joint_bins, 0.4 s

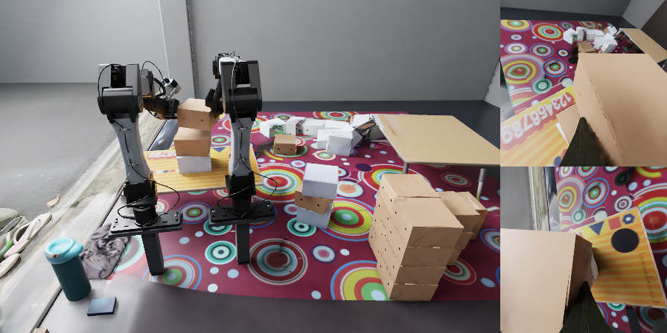R joints 2 80 74 -53 -11 25, 344 -98 413, 49 22 -84, -24 -90 -37, 0. L joints -1 87 65 -26 40 17, 391 33 402, 51 -65 -57, -64 -72 25, 0. Camera -765 -50 822, 86 -14 -50, -16 -99 0

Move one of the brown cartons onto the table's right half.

106 131 133 125 125 124 0 109 150 151 128 127 128 0
